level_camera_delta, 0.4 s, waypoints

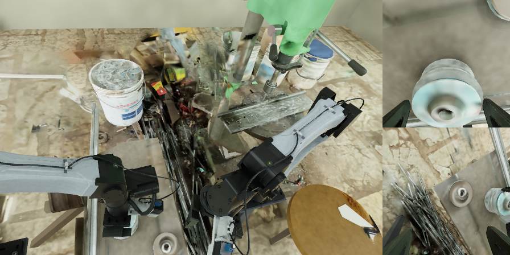R 109 606 179, -39 87 -29, -92 -34 20, 92. L -111 687 228, 0 100 0, 7 0 -100, 91. Camera 739, 10 76 65, 99 -13 0

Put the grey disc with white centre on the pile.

R494503499500505498501 L490428519500492500501
